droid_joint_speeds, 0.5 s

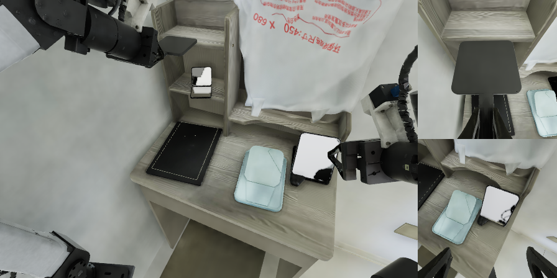R joints 28 39 53 -58 13 12, 203 -245 233, 73 13 -68, 18 -98 0, 86. L joints -24 81 95 -50 -4 -2, 370 157 352, 77 -27 -58, -33 -94 -1, 17. Camera -81 -2 553, 70 8 -71, 8 -100 -4

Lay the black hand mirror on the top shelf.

[0.00, 0.00, 0.00, 0.00, 0.00, 0.00, 0.07, 0.01, 0.11, 0.24, -0.13, 0.01, 0.00, 1.00]
